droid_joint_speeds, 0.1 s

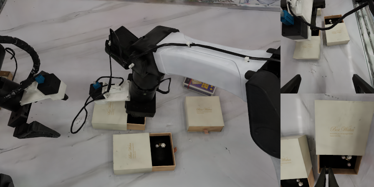R joints 51 122 98 -59 -7 -41, 257 47 65, -2 16 -99, 100 5 -1, 7. L joints 10 78 49 -69 47 103, 198 215 131, 4 -73 -68, -100 -3 -2, 92. Camera -111 9 707, 55 4 -83, 8 -100 1

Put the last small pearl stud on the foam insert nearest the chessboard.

[0.00, 0.00, 0.00, 0.00, 0.00, 0.00, 0.96, 0.00, 0.00, 0.00, 0.00, 0.00, 0.00, 0.00]
